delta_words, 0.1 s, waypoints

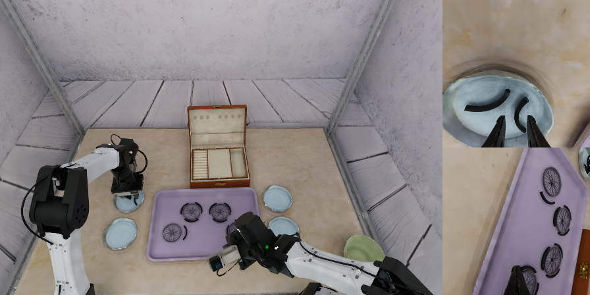R 24 806 300, -56 77 31, -34 -56 76, 0. L -316 845 499, 1 100 0, 99 -1 12, 24. Camera 869, 1 75 66, 100 -1 0

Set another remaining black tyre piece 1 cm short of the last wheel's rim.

R away 1 tipaway 0 L left 1 down 14 near 3 cw 1 open 1
